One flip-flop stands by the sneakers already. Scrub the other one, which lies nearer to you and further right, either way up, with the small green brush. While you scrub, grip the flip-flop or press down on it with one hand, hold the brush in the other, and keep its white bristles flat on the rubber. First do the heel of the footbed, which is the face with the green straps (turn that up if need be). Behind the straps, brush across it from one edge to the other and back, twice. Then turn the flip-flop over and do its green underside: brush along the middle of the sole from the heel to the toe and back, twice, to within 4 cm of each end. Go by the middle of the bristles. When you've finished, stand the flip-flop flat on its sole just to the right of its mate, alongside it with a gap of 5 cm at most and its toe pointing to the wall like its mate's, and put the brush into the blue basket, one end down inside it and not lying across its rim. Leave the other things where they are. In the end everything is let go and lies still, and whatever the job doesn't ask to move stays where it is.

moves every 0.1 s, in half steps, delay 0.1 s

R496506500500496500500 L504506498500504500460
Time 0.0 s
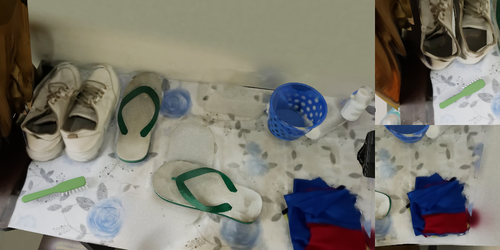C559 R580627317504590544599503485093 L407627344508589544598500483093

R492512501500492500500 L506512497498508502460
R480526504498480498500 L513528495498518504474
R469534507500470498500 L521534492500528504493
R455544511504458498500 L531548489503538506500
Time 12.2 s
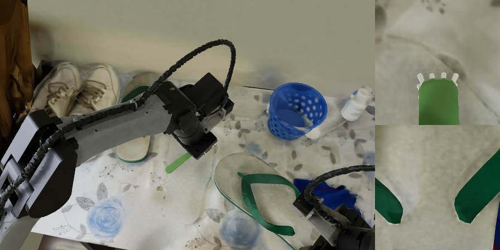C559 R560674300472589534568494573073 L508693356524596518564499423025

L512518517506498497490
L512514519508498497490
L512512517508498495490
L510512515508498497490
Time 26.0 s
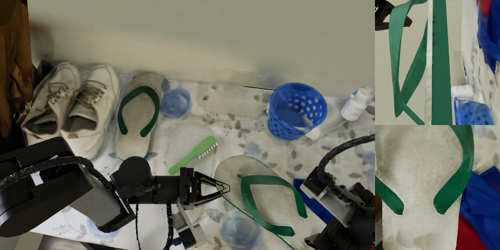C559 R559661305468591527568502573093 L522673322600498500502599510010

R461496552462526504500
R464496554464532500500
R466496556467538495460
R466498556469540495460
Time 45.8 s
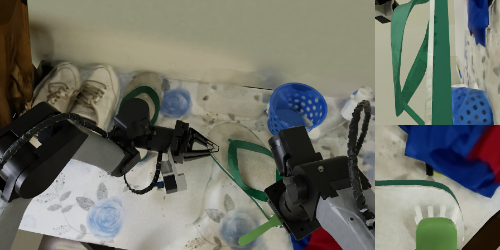C559 R551675310506599513549509413025 L517675345598502480500600510010

R525500525500494498490 L496494484502512498491
R519500524500494500490 L497494486502508498491
R517500524 L499496490502506498491
R516502522 L499496492
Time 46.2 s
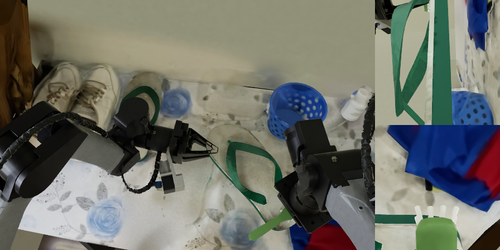C559 R555675312506599513550508414025 L517675344597502476500600510010

R514502523 L499496494
R514502523 L500496496
R512502521 L500496498
R512500521
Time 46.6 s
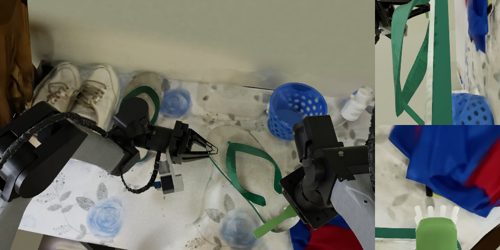C559 R557675313506599512551508414025 L517675344597502475501600510010

R510502519
R508502517
R506502515
R506502515
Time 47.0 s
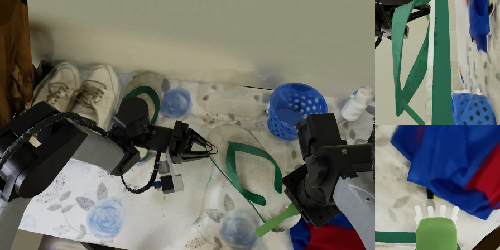C559 R558675314505599512551508415025 L517674344597501475502599511010

R500500500500500500490
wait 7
R504494502
R508486499
R522474498
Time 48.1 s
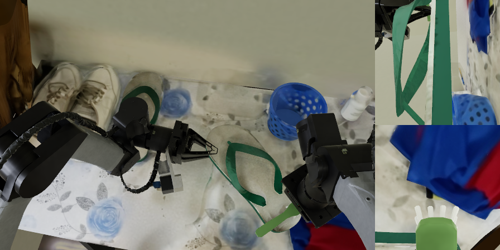C559 R558675314505599512551508415025 L516674343597501475502599510010

R536462494
R553454492 L502504504
R563450487 L503506508
R568450481500494500490 L503508514477492509490
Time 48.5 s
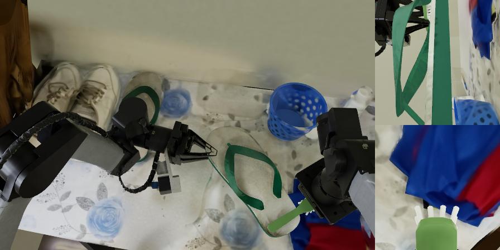C559 R568670315507599513548508413025 L516673342596500471503599511010

R566452479498490500490 L504508516455490515490
R559456488498488502490 L503508514416490527490
R552460498498488502490 L505508513385492534490
R539472522498488504490 L503508514362492541490
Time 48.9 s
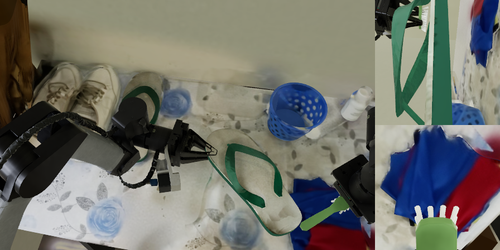C559 R581663313510599514547508412025 L516673342596500471495598482010

R526486539497488506490 L503508514350492544490
R515494561497490506490 L503508514344492547490
R508496574499492508490 L505508513342492547490
R507494582501494506490 L505508513340492547491
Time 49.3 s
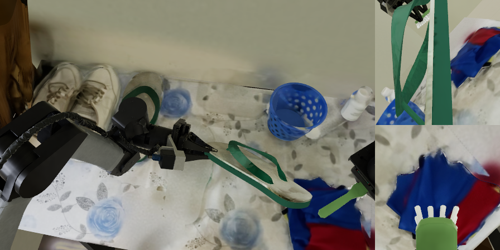C559 R587662322510599513549506413025 L516673341596500471477560423010

R507496582501496506490 L505508513340492547490
R498496579499496506490 L503508514340492547490
R488496574499496506490 L504508516340492547491
R465496566499496506490 L504508516340492547491
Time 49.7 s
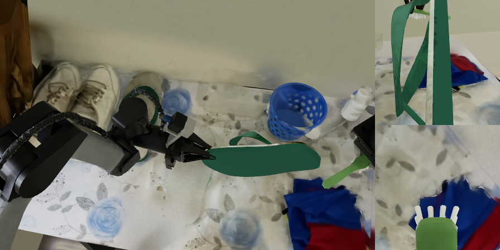C559 R591662337510598514550507414025 L516673341596500472472485405010

R444496558497496506490 L505508513342492547491
R425496550497498506490 L505506513342492547491
R417496547496500504490 L505506513344492545491
R414496541494504503490 L503504514365490539491
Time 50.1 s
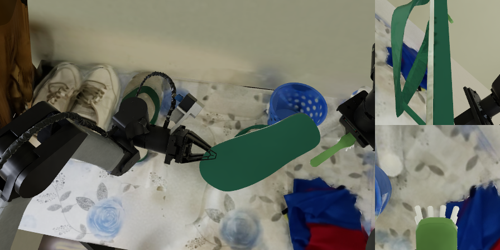C559 R583661347509598516553509415025 L516673341596501472485418445010

R418498539494504503490 L503504514391490532491
R440500524494506503490 L503504514428490522490
R449504513494506503490 L503504514459490512490
R455506509494506503490 L503504514481490506490
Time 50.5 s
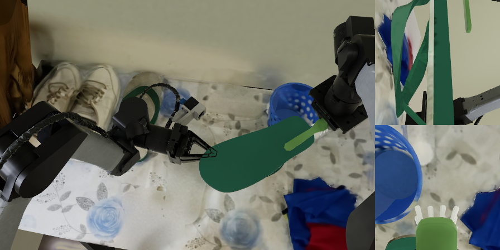C559 R573661354509598516552509415025 L516673341596501471497401486010

R453504513494504503490 L503504514492492503490
R457506513 L503504514498492502490
R463508508494500503490 L503504514500490502490
R468510501494500501490 L503504512502492500490
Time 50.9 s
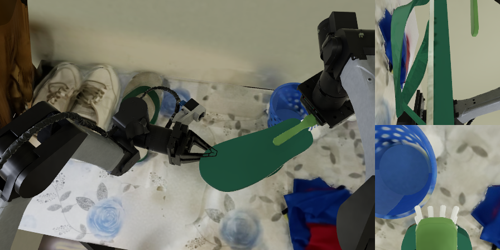C559 R569661357509598516551509415025 L516673341596501472499400491010

R468510501 L503502510502494500490
R468510503 L501502506
R470510503
R472512503
